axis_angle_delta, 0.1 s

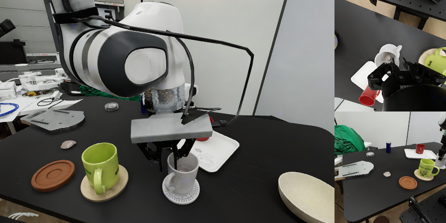R 346 -207 87, 2 -8 -100, -26 96 -8, 34. Camera 33 -261 392, 89 17 -43, 20 -98 3

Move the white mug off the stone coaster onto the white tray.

position: 0.0 0.0 0.0; rotation: -0.59 -0.79 -0.17 0.1; gripper: 3.0
